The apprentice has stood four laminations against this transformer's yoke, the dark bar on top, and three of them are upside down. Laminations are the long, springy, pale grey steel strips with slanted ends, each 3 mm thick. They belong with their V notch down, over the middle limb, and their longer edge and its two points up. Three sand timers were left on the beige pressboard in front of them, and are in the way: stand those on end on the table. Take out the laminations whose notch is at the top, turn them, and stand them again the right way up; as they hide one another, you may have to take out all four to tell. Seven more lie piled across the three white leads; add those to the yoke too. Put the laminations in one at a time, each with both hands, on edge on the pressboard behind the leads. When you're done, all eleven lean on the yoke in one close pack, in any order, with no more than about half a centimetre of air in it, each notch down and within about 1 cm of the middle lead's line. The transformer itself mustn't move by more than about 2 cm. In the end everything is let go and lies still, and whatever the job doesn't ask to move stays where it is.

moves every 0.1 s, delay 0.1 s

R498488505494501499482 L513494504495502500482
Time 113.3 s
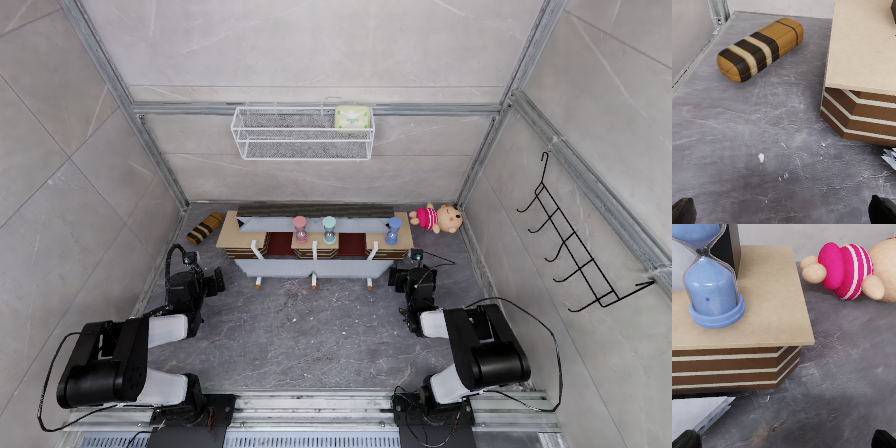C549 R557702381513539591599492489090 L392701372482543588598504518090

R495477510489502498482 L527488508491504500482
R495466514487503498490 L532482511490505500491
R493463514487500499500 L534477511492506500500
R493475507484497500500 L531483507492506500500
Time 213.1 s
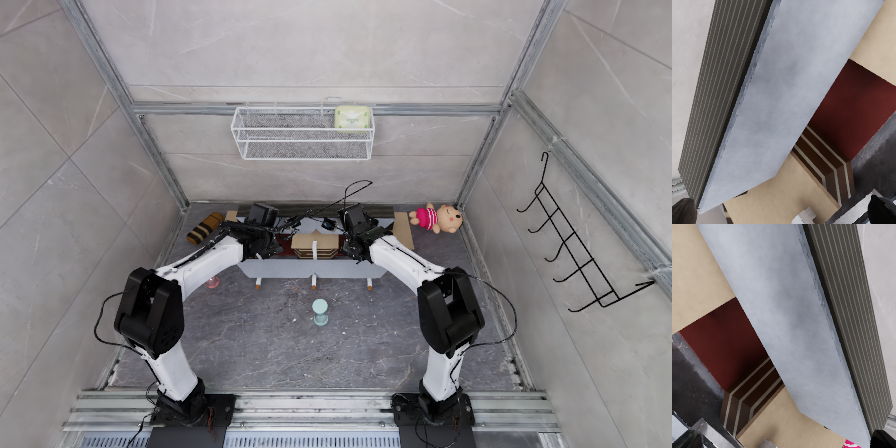C549 R517685398506572570538434565089 L442681399494574567540563434089

R506532451460495495500 L501531444458506503500
R507533455464495494500 L501531447463507504500
R508529458468495495500 L500526450467507503500
R507524462471494496500 L500521455470508503500
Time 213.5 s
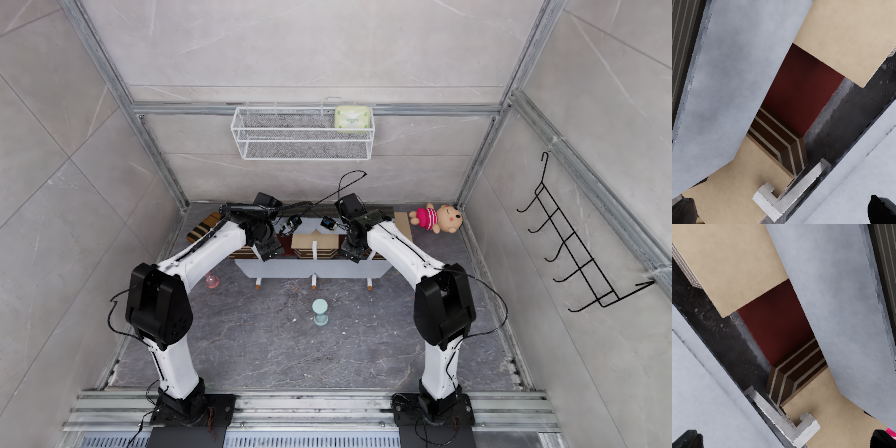C549 R516688390505586550541452578089 L443684392496588547543544421089

R505520466473494497500 L501516459472508502500
R505518469477493497500 L500514463476508502500
R502518471478492498500 L501514464477508501500
R500518473479492499500 L503514466477509500500
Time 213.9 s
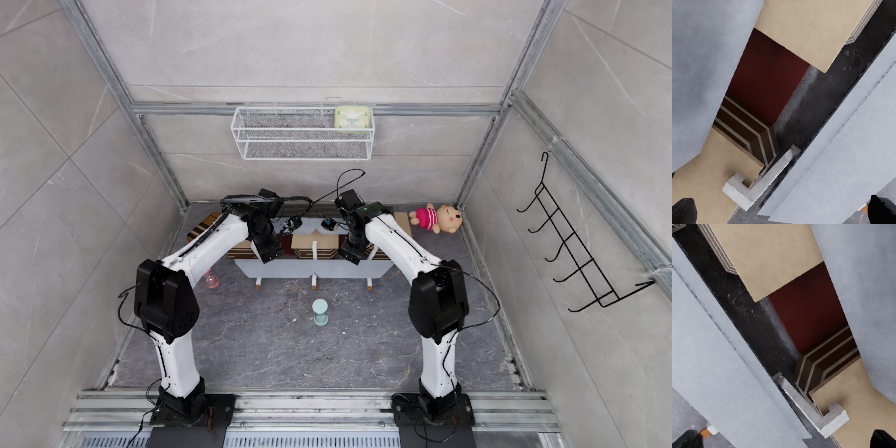C549 R516688386504592538544464582089 L444685389498594535545532417089

R499517477480492499500 L504513470479509500500
R501516478483492498500 L503513471482510501500
R504516478485491497500 L501512470484510503500
R505515479487491496500 L499511472486510503500
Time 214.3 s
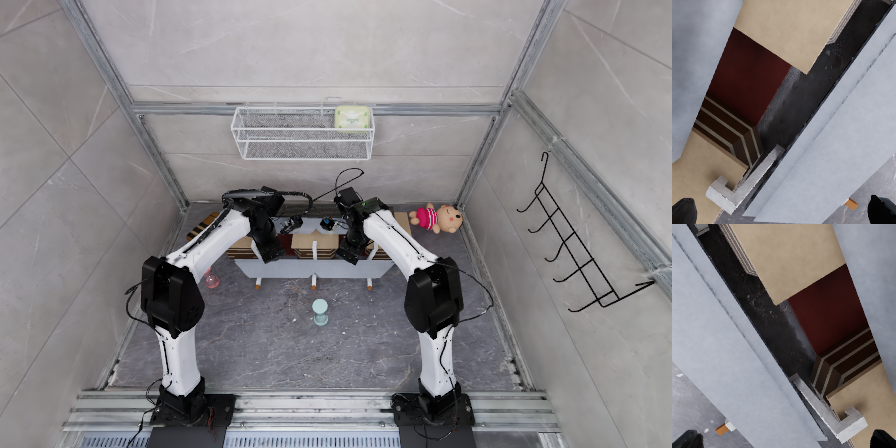C549 R514689385501595533545470584089 L445685388500596529546526415089

R505514481488491496500 L499510474487510503500
R505514482489491496500 L500510475488510503500
R505512484490492496500 L500510475488510503500
R504508488493493497500 L499509478489509503500
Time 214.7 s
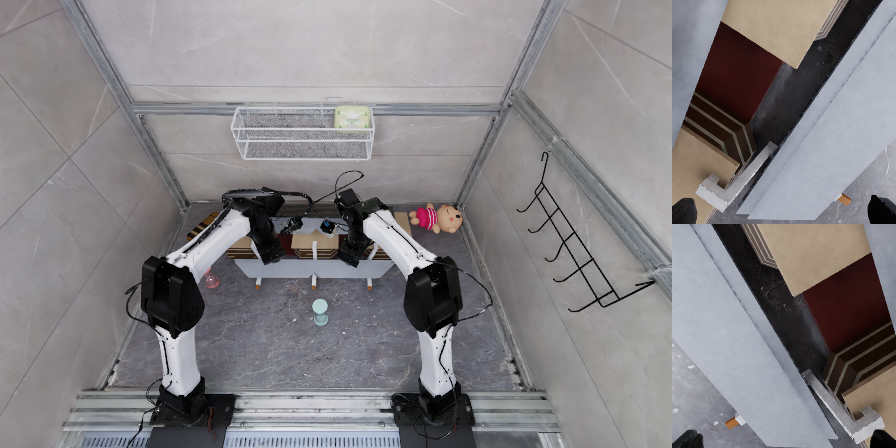C549 R514691382501596526543476587089 L445686386501597526546522414089

R503505492495494498500 L499508481491508503500
R502502495498496498500 L498506486493506503500
R501501498 L498503490496504502500
L499502494498502502500
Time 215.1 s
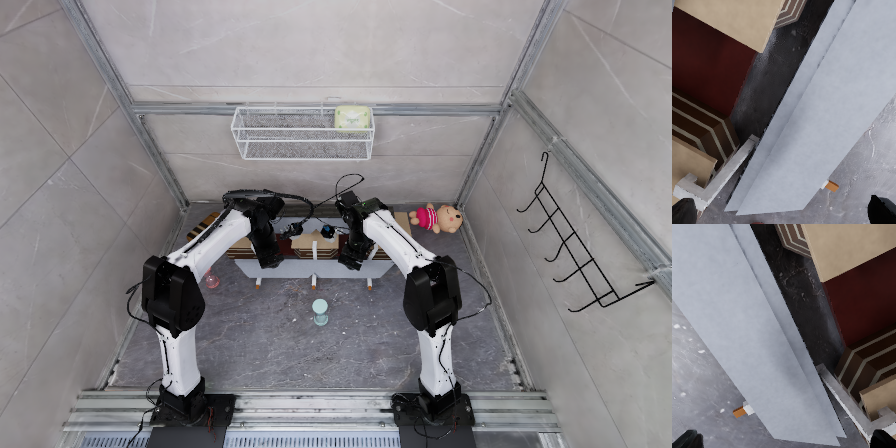C549 R515692380502598522538479590089 L445687382500598519540517410089

L499501498
hold
hold
hold
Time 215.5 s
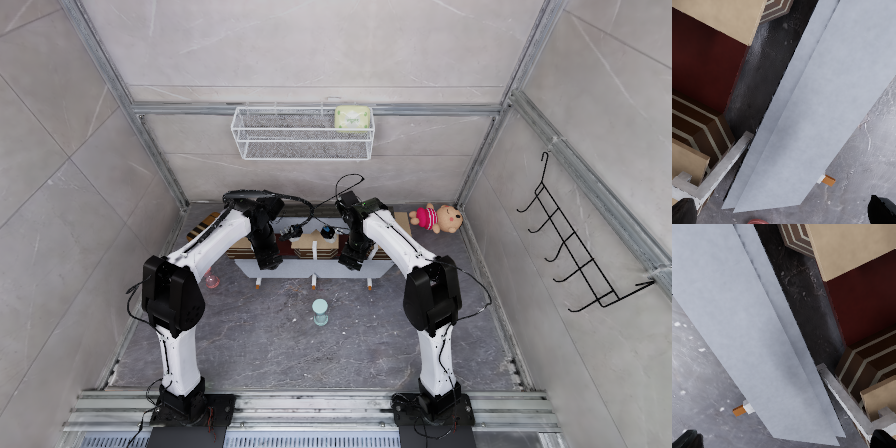C549 R515692380502598522537479590089 L444687382500598518539516409089

R501516499496500500500 L501516498496500500500
R500529498492500500500 L501528497492500500500
R500529498492500500500 L502529497492500500500
R500531497491500501500 L501530498492499499500
R500525497493500502500 L501524499494499499500
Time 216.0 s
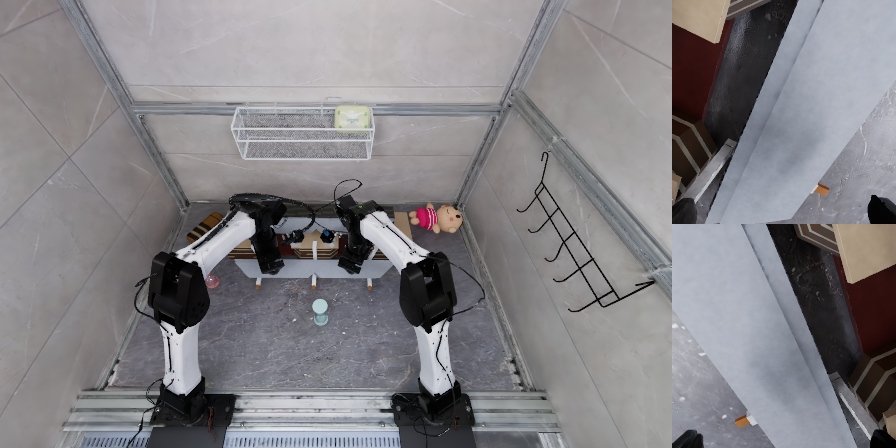C549 R516700379504599515537485592089 L445696380498600509538509408089

R500523497493500502500 L501521500495499498500
R499518498495500502500 L501516501496499498500
R499517498495500501500 L500515500496499498500
R499514498495499501500 L500513501496499498500
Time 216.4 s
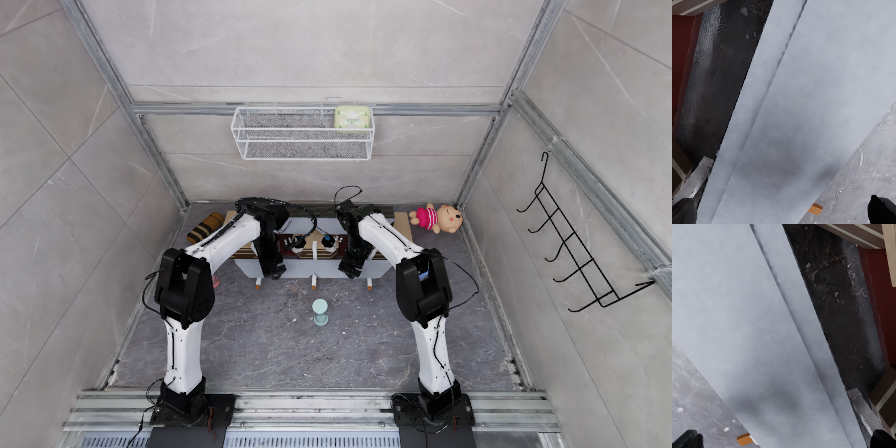C549 R516705378503599510538490592089 L445701380498600504538505408089

R500514498495499501500 L499512501496499499500
R500512498495500502500 L498512502496499499500
R499510499496500502500 L498510502496499499500
R498509500496500502500 L498508503497499498500
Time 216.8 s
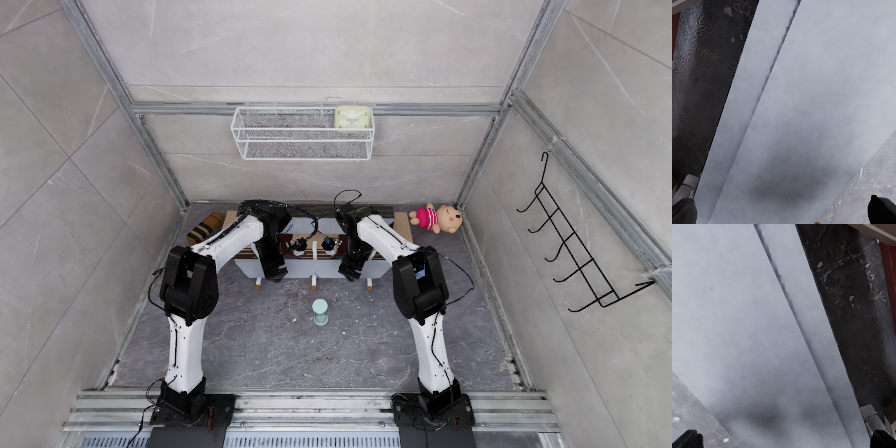C549 R516709378503600506537493593089 L446705379498600501538501408089

R498509500496500502500 L498506504497499498500
R498506500497500502500 L499503504498499498500
R498501500 L499502504
R498501500 L498502503
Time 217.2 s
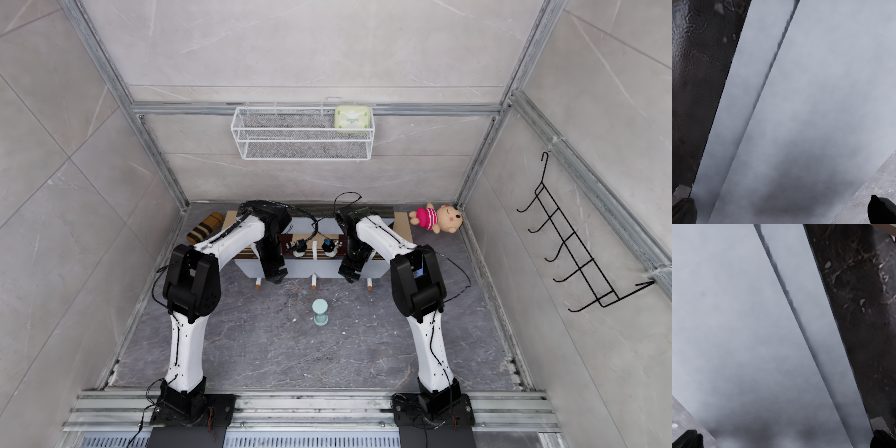C549 R516711378503600504537495593089 L446707379499600498538499408089

R498501500 L498502503
R498501500 L498502503
R498502500 L499502503
R499502500 L499502503
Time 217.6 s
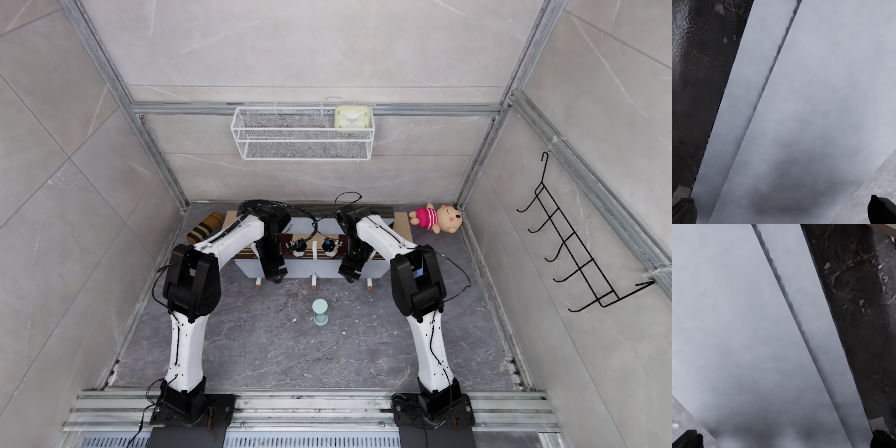C549 R516711378503600503538496593089 L446707379500600498538498408089

R499502500 L499502502
R499502500 L499502502
R499502500 L499502501
R499502500 L499502501
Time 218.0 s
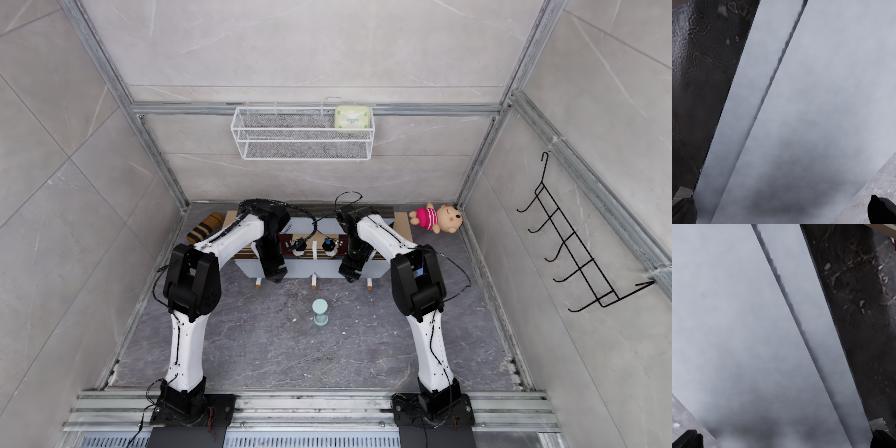C549 R516711378502600503538497593089 L446707380500600497539497408089

R499502500 L499502501
L498502500
L498502500
L498502500
L498502500
R499501499499500500495 L499502499500499501495
R499501499499500500495 L499502499500499501495
R499501499499500500494 L499502499499499501494
R500501498499500500494 L499502498499500501494
R500501498499500500494 L500501498499500500494
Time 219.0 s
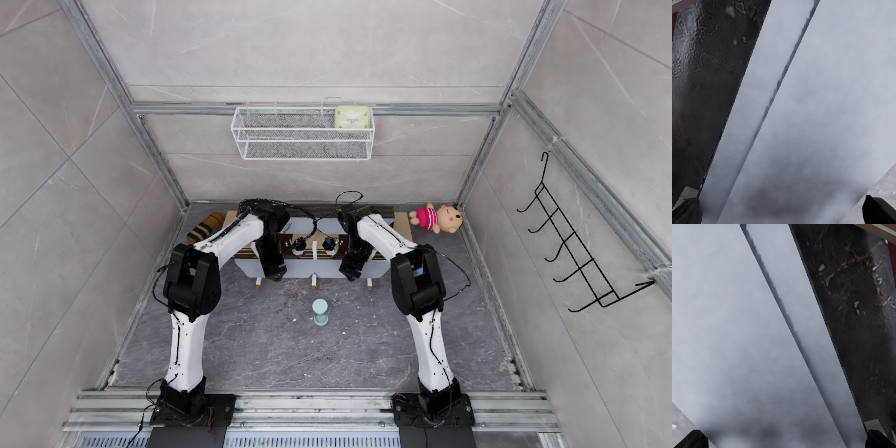C549 R516711379502600503538496592081 L445707381500600499539499408081

R500501497499500500494 L500501497499500500494
R500501496499499500494 L501501496498500500494
R500501495499499500494 L501501495498500500494
R500501494498499500494 L501501494498500500494
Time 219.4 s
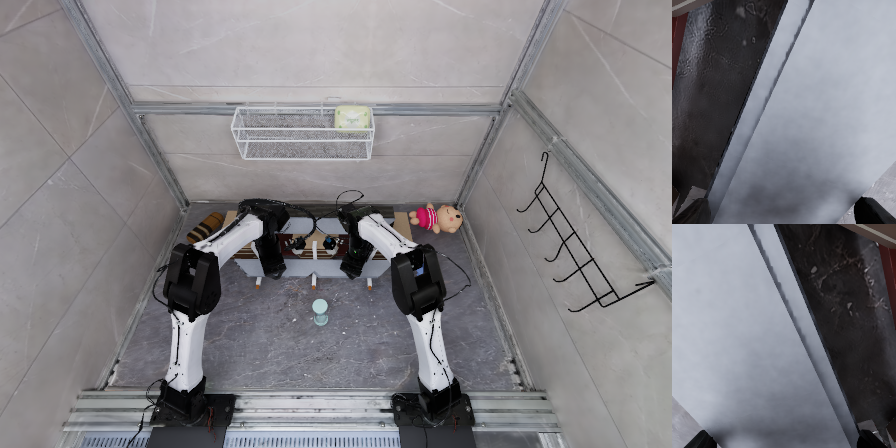C549 R516711380501600504538496592074 L445707382500600500539500408073

R500501494498500500494 L502501494497500500494
R500501494498500500495 L502501494497500500495
R500501494498500500495 L502501494497500500495
R500501494498500499507 L501501494497500500507
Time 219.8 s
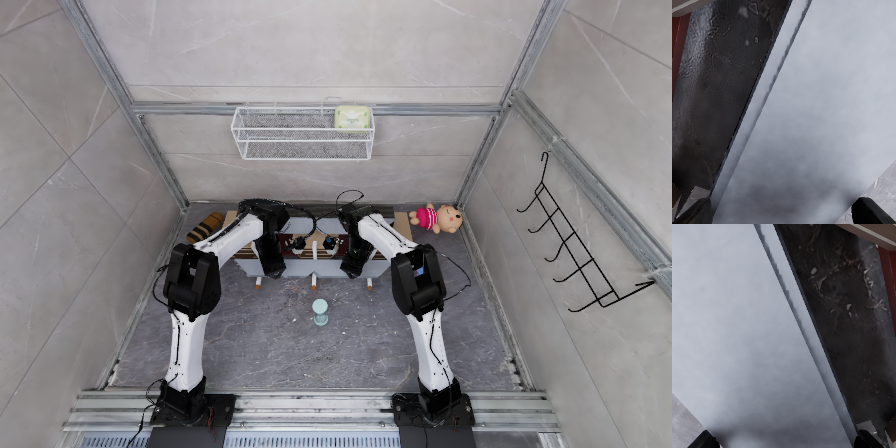C549 R516711380501600504538496593072 L445707382500600500539500408072

R500501494 L501501494
R500501494 L501501494
R500501494 L501501494
R500501494 L501501494
R500501494 L501501494
R500501494 L501501494
R500501494 L502501494
R500500494 L502500494
R500500494 L501499494
R499490494501500500500 L501489495501500499500
R499480495504500500500 L502479496504500499500
R498465493510501501500 L503464494510500499500
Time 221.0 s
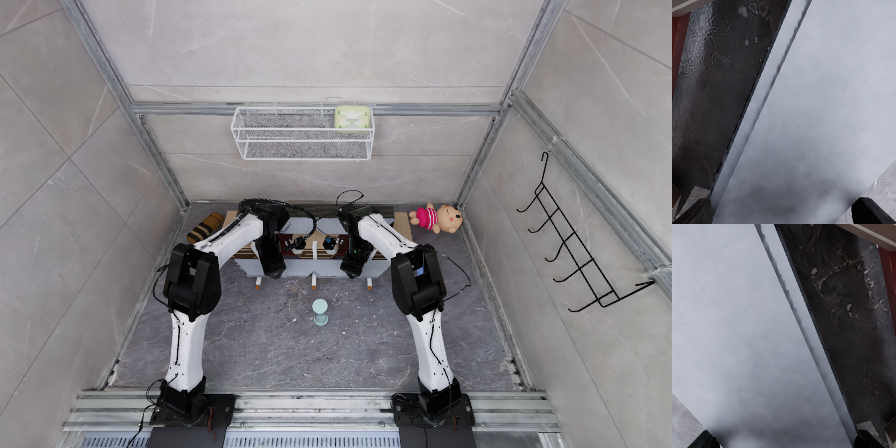C549 R516711380501600504538496593072 L445707382500600500539500408072

R497450492516501501500 L503450493516499498500
R497434499524503502500 L504435499524498497500
R499423513532505503500 L506422513532497496500
R501423525536507503500 L508420525537496495500
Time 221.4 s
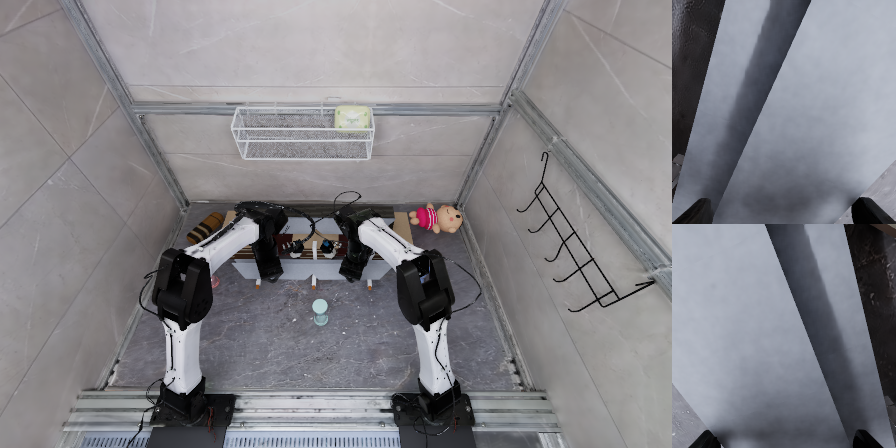C549 R514702374500599513535487593071 L443698376498600507539508408072

R501429529537508503500 L509425529538496494500
R499438533536509504500 L509434532538495493500
R498442536537509505500 L509438536539495492500
R498443542538510507500 L510439541540495491500
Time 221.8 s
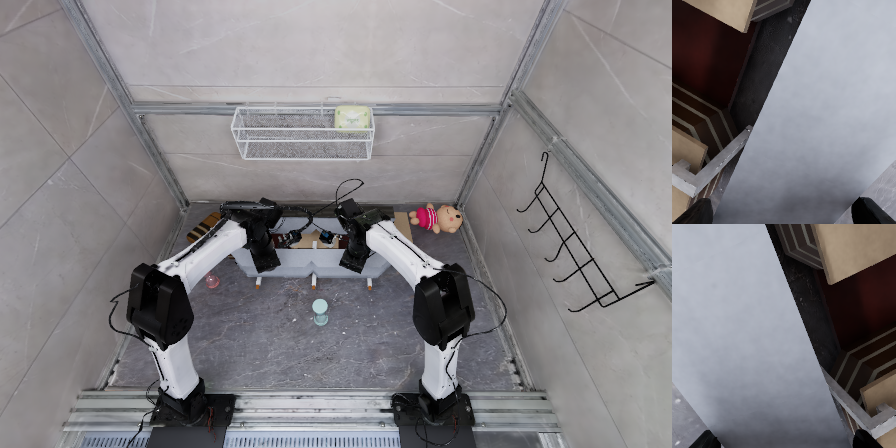C549 R514691378500594535535468588070 L443687380498596529539527412072

R499441546540510509500 L511437546542495490500
R499439549542510510500 L512436548544495489500
R499443541535510510500 L512440540537495489500
R499440542537510511500 L511436540538495488500
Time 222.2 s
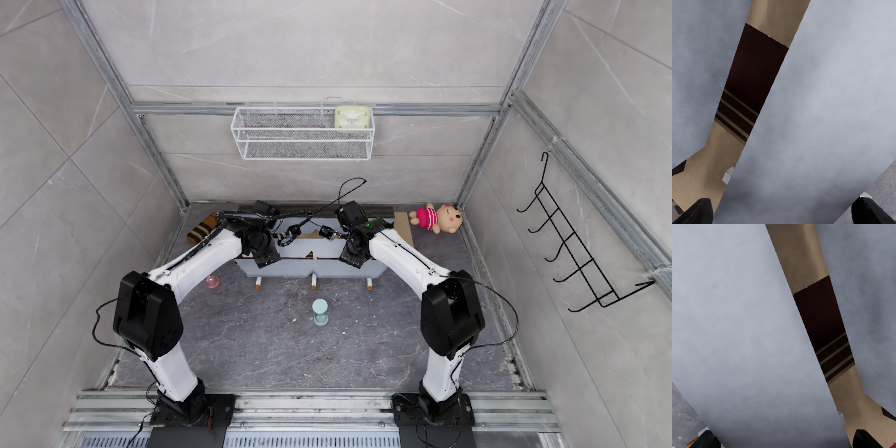C549 R514688387500583556535447577070 L443684387498585552539548422072

R499439543539510513500 L511435541540495488500
R499438544542510514500 L511434542544495486500
R499437538537510514500 L511435536538495486500
R499436532531510514500 L511433529532496486500
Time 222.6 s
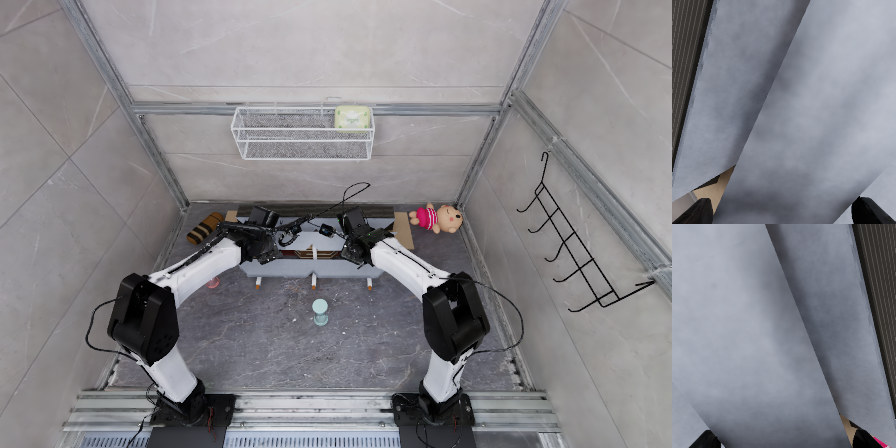C549 R514688393500572569535435568070 L443684393498576565539561431072

R499435525526509514500 L511432523527497486500
R500438528530509515500 L510435525531497485500
R501440532536509517500 L509438529537497484500
R501442536542509517500 L508439534543497484500
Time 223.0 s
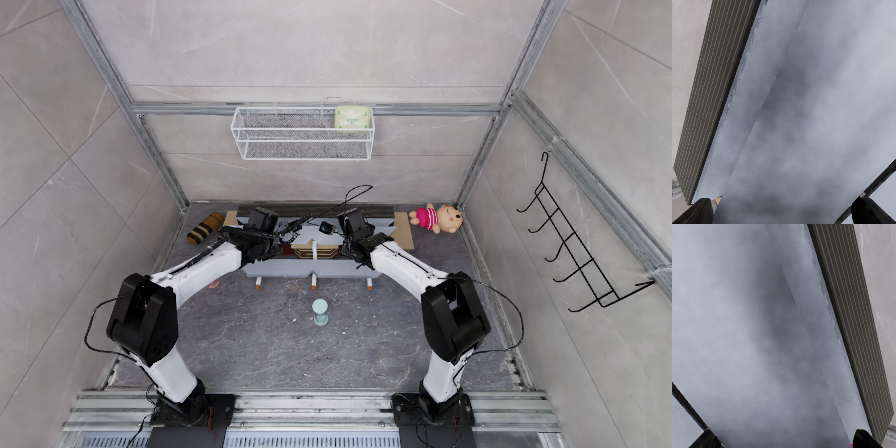C549 R514687398501563578535427559070 L443683397498567574539569439072

R503438540546509517500 L507436538547497484500
R501432536541508517500 L508430534542497485500
R500432530533508517500 L509430528534497485500
R502438528532508517500 L508436526533498486500
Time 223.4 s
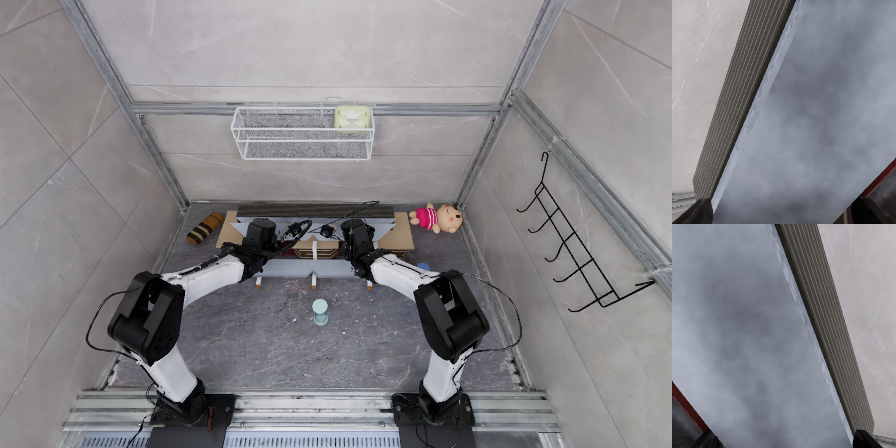C549 R515686404499545589535417543070 L444683402499550587539580454072

R504446529535508516500 L505444526535498487500
R504459526534507514500 L505457523535499488500
R504465522533506512500 L505464520533499490500
R504465517526505510500 L505464515527500492500
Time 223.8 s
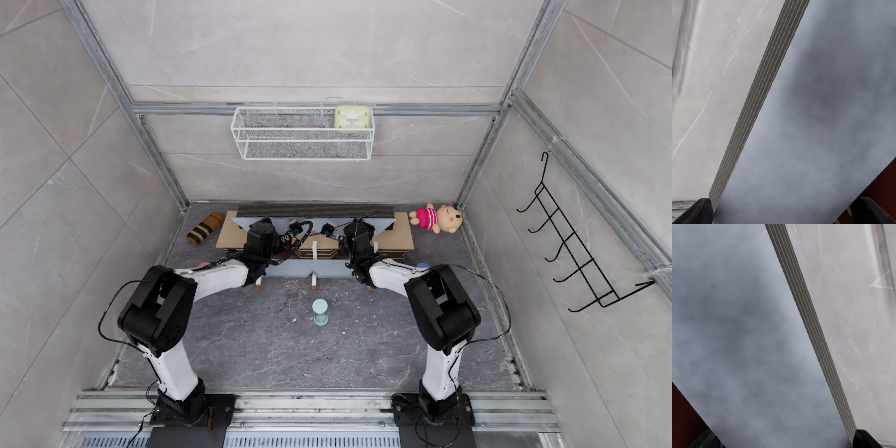C549 R515690409499532595535412531070 L444686407499537593539585466072

R505465514519505509500 L504464511520500493500
R505469511515505508500 L504468508516500494500
R506477509513505507500 L504475506513500495500
R506479508512505507500 L504477505512500495500
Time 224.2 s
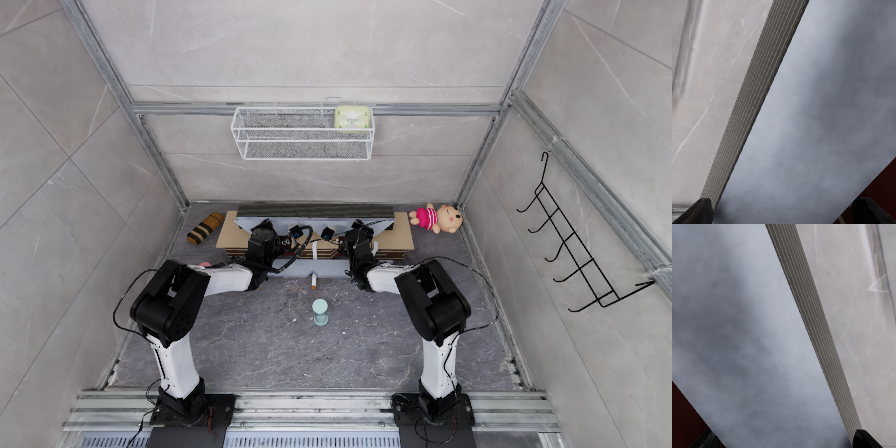C549 R515691411499528596535410526070 L444689408499533595539587470072

R505481507511505507500 L503479505511500495500
R506478508511505507500 L503478506512500495500
R506482507510505507500 L503481505510500495500
R506484507508505506500 L504483504509500495500
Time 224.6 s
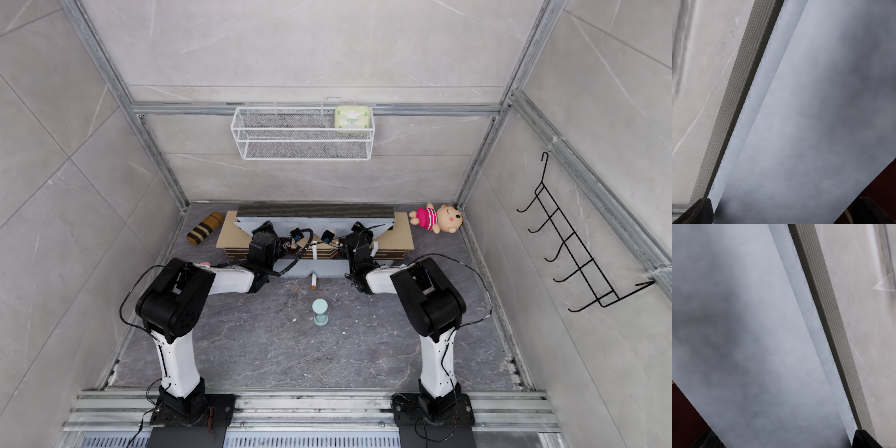C549 R515694411499526597535410525070 L444691409499531595538588472071

R506486508507505506500 L504485506507500496500
R506488510506505505500 L504487508506501496500
R506488511505505505500 L503488509506501496500
R506491511504505504500 L504491509504501497500
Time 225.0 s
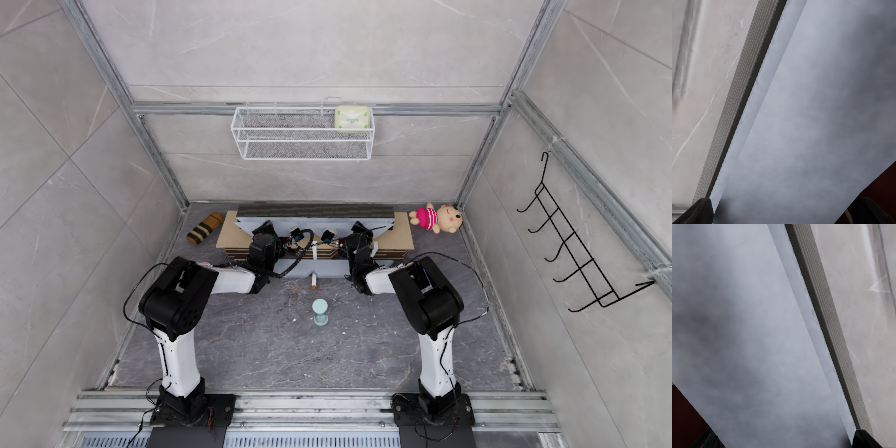C549 R515694412499524597535409523070 L444691409499529596538589474071

R505494511503504503500 L505493509503501498500
R505494510502504503500 L505494507502501498500
R505494508502504503500 L505493505502501498500
R505494507502504503500 L505493504502501497500
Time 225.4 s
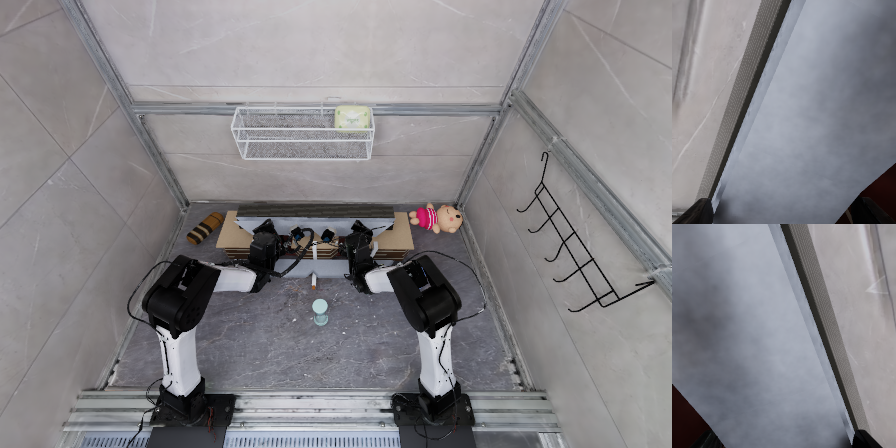C549 R515694413499523597535409521070 L444691411499527596538589475071

R505494506502504503500 L504493504502501497500
R505494506502504503500 L504493503502501497500
R505494506501504503500 L505493503502501497500
R504494505501504503500 L505493503502501497500
R504494505501503503500 L505493503502501497500
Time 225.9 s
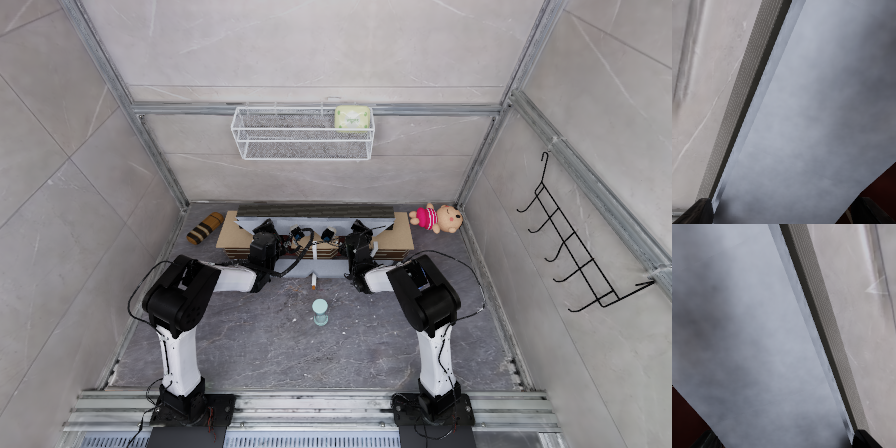C549 R515694414499523597535409521070 L444691411499527596538589475071

R504494504502503503500 L505494503502501498500
R504494502502503504500 L505494503502501498500
R504494502502503503500 L504494503502501498500
R503494502502502503500 L504493503501501498500
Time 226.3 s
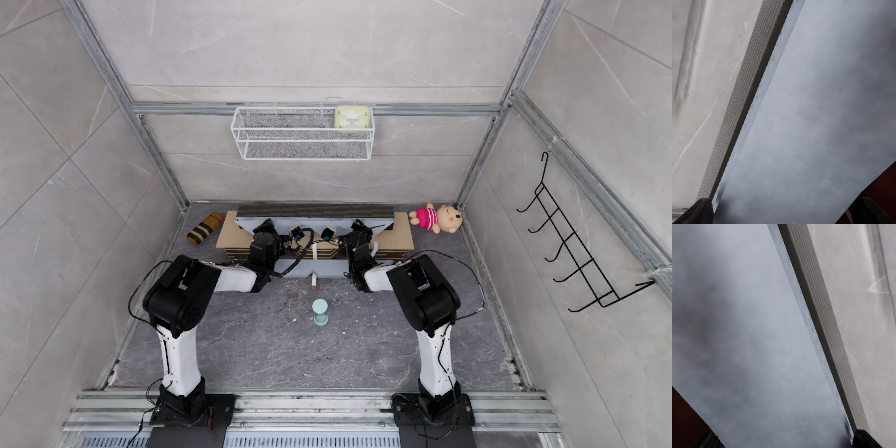C549 R515694414500523597535409521070 L444691411499527596538589476071

R503494502502502503500 L504494503501501497500
R503495502502502503500 L504493503501501497500
R502495502502502503500 L504494502501501497500
R502495501502502503500 L504494501501501497500
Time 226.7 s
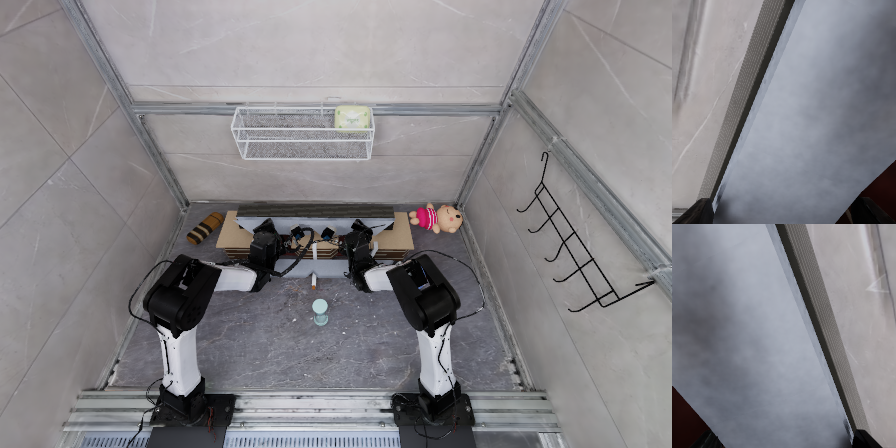C549 R515694414500523597536409521070 L444691412499527596538589475071

R502495501502501502500 L503495501502501497500
R502495501502501502500 L502494501502501497500
R501495501 L502495501
R501495501 L502495501
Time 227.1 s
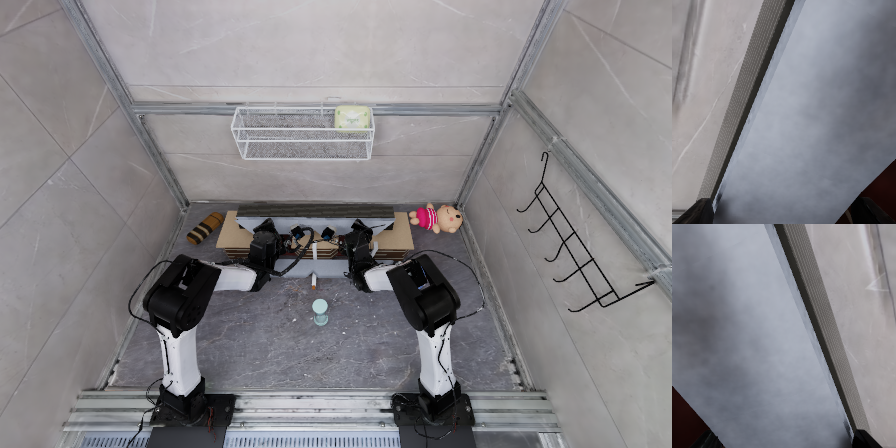C549 R515694414500523597536409521070 L444691412500527596538589475071

R501495501 L501495501
R501495501 L501495501
R501496501 L501495501
R501495501 L501495501
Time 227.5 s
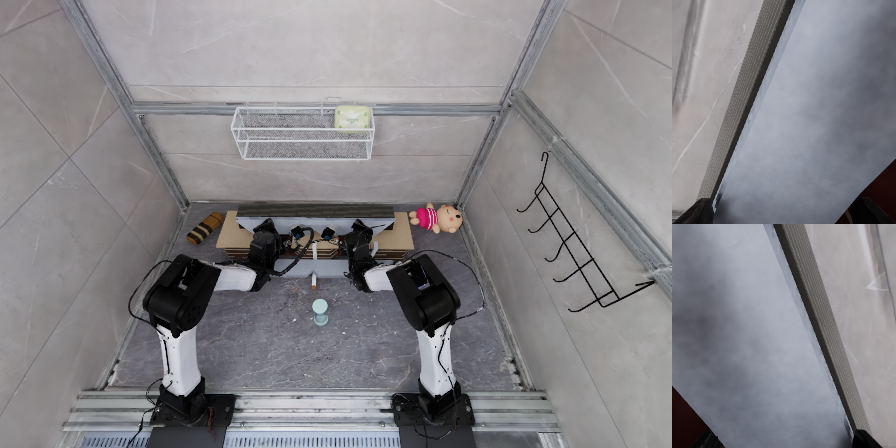C549 R515694414501523597536409521070 L444691412500527596538589475071

R501496501 L501495500
R500496501 L500495500
R499496500 L500496500
R499496500 L500496500
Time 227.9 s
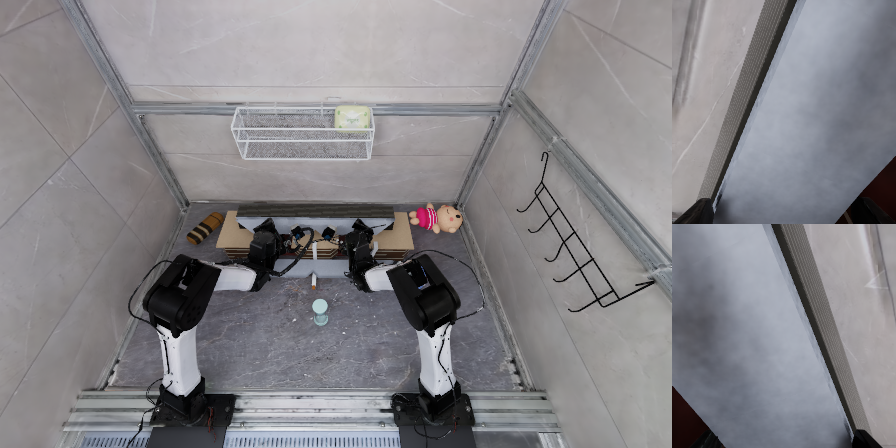C549 R515694415501523597536409521070 L444691412501527596538589475071

R499496500501500501520 L500496500501499499519
R499496500501500501520 L500496500501499499519
R498499499500497491511 L499495500502501507511
R496503497498495482500 L498495500502502515500
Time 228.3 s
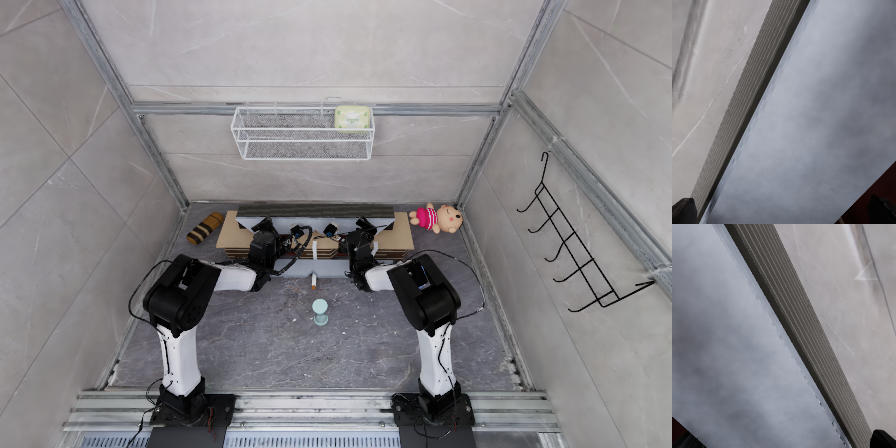C549 R516692415503520598544412517089 L445691412502527596543587475089

R496503495498494479500 L499495497501503518500
R496504493498494479500 L499496495501503519500
R497504489497495481500 L498496491501502516500
R498505486497495484500 L497496488500502513500
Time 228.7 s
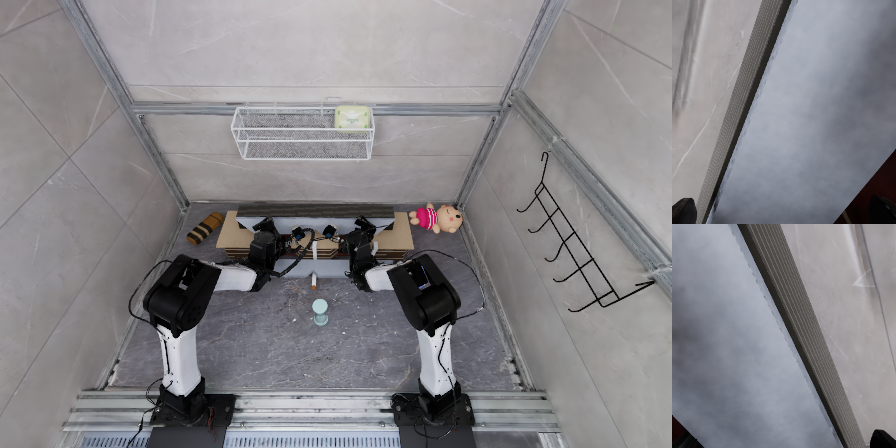C549 R516692415502519598537409517089 L445691411502527596535590474089

R499505482495495483500 L496493486500501513500
R498502480494495482500 L495487487500501513500
R499497478487495483500 L493485483493500513500
R501498475481496483500 L490485480486499513500
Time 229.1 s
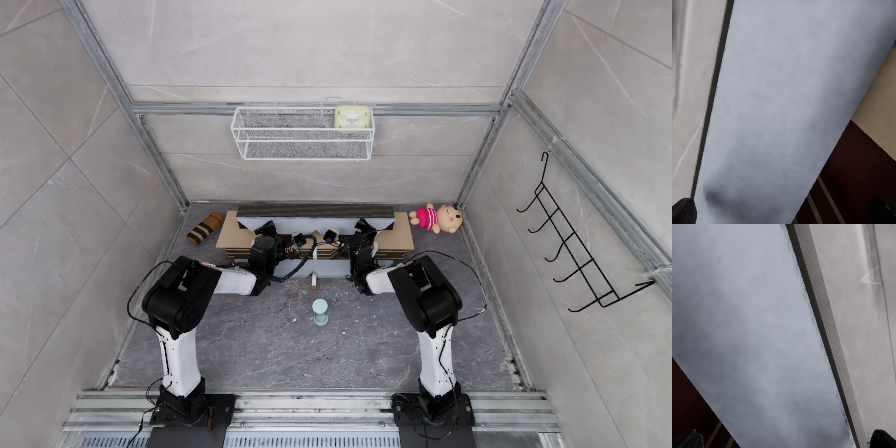C549 R518693412503522598531407520089 L445694408502532595529591469089

R502503472474497485500 L489486478480498511500
R502507471470498488500 L490489477477497508500
R500511469467498490500 L492493476474497506500
R501514465465498492500 L492499472472497506500
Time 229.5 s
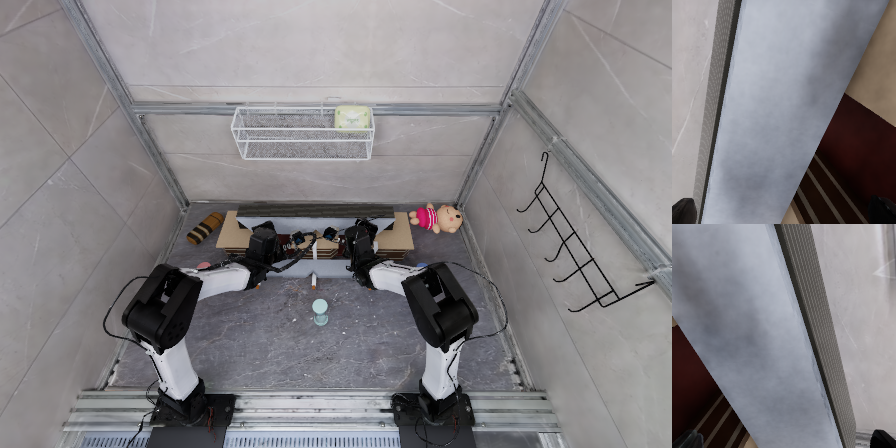C549 R519689408506539592530411536089 L444689403499549587528584453089

R501517461464497493500 L492501468471497505500
R501517458463496494500 L492501466470498504500
R500516455463496495500 L493499464470498503500
R500514454463496496500 L493497464471499503500
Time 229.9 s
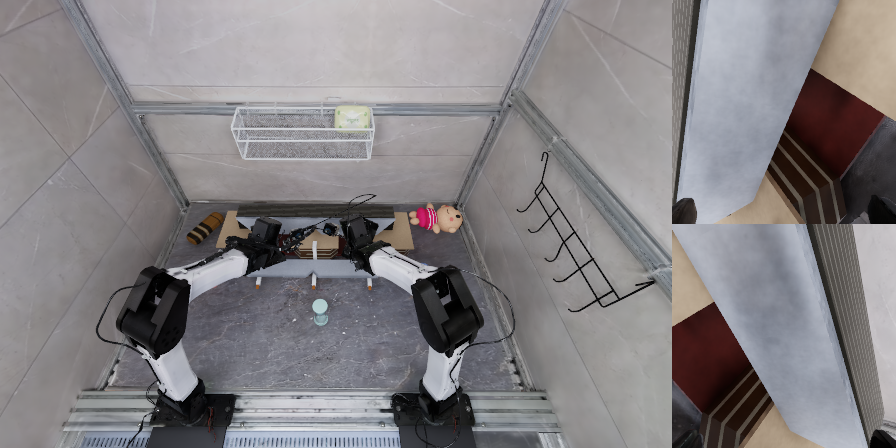C549 R519690402508561578534424556089 L444690398496570571532568435089

R501514453462495496500 L493498463470499503500
R502517451461495496500 L492503462469500503500
R502523450460494496500 L492508462468500503500
R503526450462494496500 L492512462469501503500
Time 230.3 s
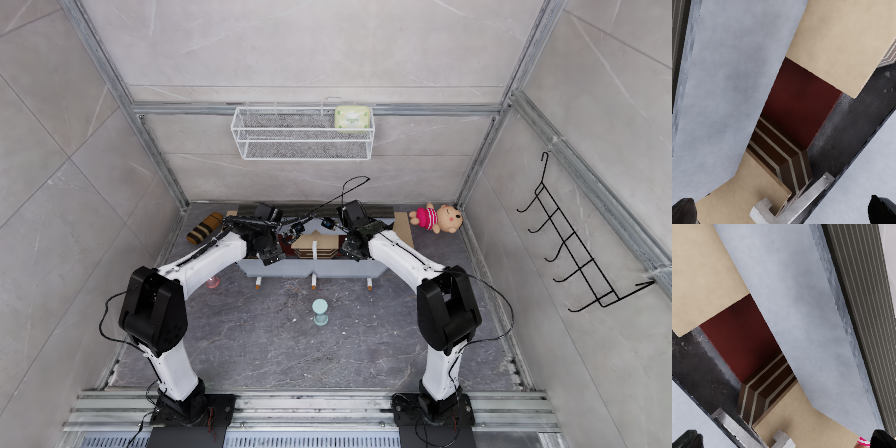C549 R516687396506578562540441570089 L446686392498584553538550422089

R505524453466494496500 L491511465474502503500
R504520457470494496500 L490507469477502503500
R502515460472493497500 L490504474480502503500
R501512463474492498500 L492501478482502502500
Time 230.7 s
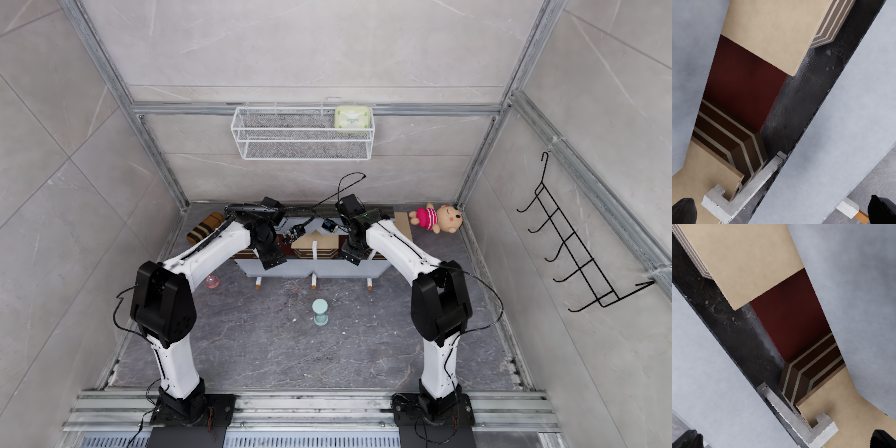C549 R516690390506588547542455579089 L446688387498593537540534415089

R499511465475492499500 L495501481483503501500
R498511467476492500500 L496501482484504500500
R498511470479491499500 L495500485487504501500
R500510471483491498500 L493500486490504502500
